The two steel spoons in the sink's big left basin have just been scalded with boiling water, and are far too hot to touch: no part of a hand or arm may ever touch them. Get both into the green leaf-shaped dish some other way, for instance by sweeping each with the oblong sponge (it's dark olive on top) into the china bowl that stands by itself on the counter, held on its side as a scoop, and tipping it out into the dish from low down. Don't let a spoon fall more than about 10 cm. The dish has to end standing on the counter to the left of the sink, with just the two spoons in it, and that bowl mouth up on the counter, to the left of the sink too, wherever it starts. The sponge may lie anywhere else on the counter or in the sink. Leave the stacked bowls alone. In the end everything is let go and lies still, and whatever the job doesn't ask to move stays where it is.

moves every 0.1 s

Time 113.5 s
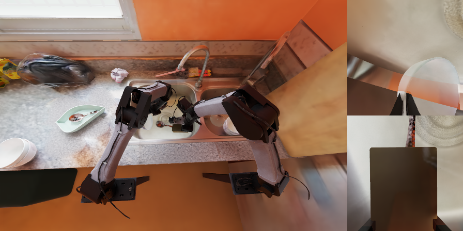C564 R518678318486599502509499600057 L456669338440579489549525416005

R495508500 L508508503
R496506500 L516505502
R498505500 L522503501502500499496
R500504499 L524504498501499496496
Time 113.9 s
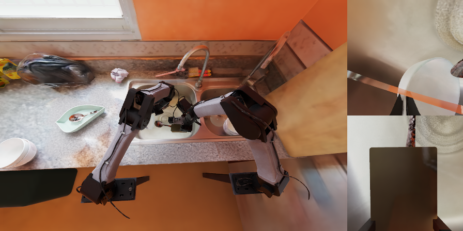C564 R516679319483598502509499600057 L461670339439579492547528416005

R501503499 L522505494499498494496
R502502499 L520506493497497489496
R502502499 L519506494497497485496
R503502499 L520506494497497481496
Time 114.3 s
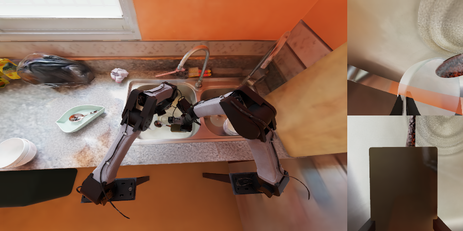C564 R516679319482598502509499600057 L464670337441581491547525416005

R503501498 L524506495497498477496
R503501498 L528505501499498473496
R503501498 L533503506501498470496
R503501498 L532501509502498471496
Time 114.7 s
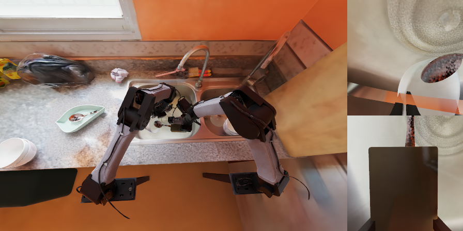C564 R516679319482598502509499600057 L467672333453587485551513415005

R503501498 L532499511503498472496
R503501498 L529497512504499477496
R503500498 L529498512504498479496
R503500498 L527498513504498481496
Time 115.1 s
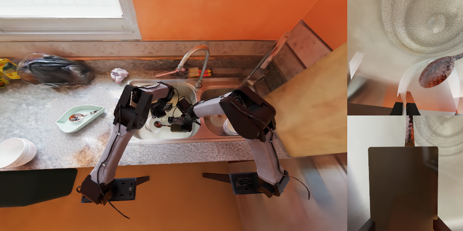C564 R516680319482598502509499600057 L468672333460590484552508415005

R502500498 L526498513505498483496
R503497498 L526498513505498483496
R503494498 L525498513505498482496
R505487498500500498490 L523497513505498482496
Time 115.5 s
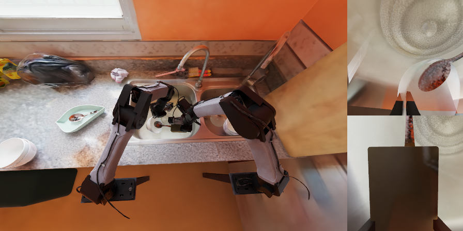C564 R516680319483599502509500600057 L469672333465592484553505415005

R505481498500500497490 L519497512504498483496
R508475498499500494490 L518495512504498480496
R510470499500500492490 L516492512503499479496
R509465502501500491490 L512490511502499477496
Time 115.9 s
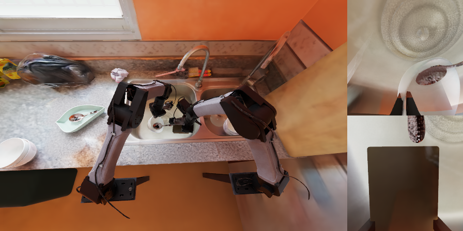C564 R520679316491600498509503600057 L471672333477596483555498416005

R507460504502500491490 L510487511502499477496
R503460506503500494490 L509486510502500480496
R497461508504500497490 L510485509502501483496
R494464510505500500490 L510486508502502488496
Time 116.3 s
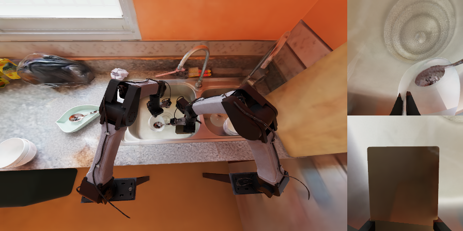C564 R524676315501600496508504600057 L471672335491598482556490417005

R493468510505501502490 L509486506502502491496
R491470510505501504490 L507486505502501493496
R491471510505501504490 L506486505502500494496
R491471510505501504490 L505486505502500495496
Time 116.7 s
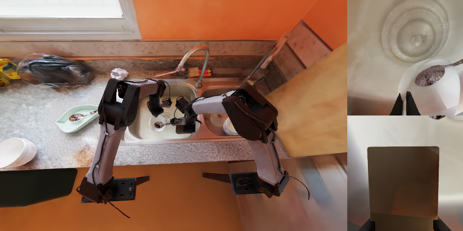C564 R524675315502600496509504600057 L472671335495598483554488417005

R491471510505501504490 L504487505502500496496
R490474509505500504490 L502491503
R490481509504500505490 L501496501
R490490508503500504490
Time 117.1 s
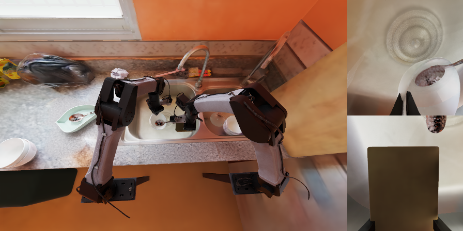C564 R524669317501600499509501600057 L473668336499599485554488417005

R493497505502500503490 L499502498
R495500504 L499502498
R496500503 L499502498
R496500503 L499502498
R496500503 L499502498
R496500503 L499502498
R496500503 L499502499
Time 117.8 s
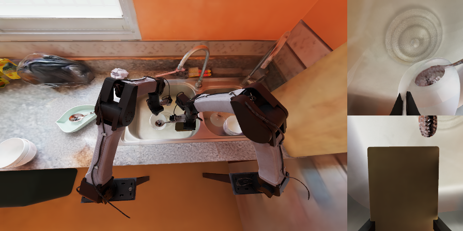C564 R523668317501600500509500600057 L473668336499599485554488417005

R496500503
R497500502
R498500501
hold
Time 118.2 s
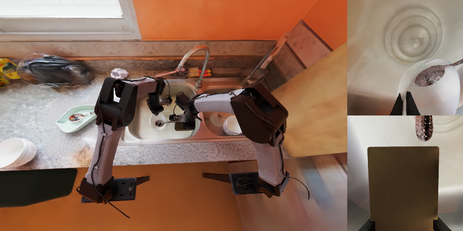C564 R522668318500600501509499600057 L473668336499599485554488417005

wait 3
R496501498 L495493504501498500496
R491502495500499501490 L491484508502496500496
R483504491500498503490 L480464516504491499496
R478506488501497504490 L472444522506488499496
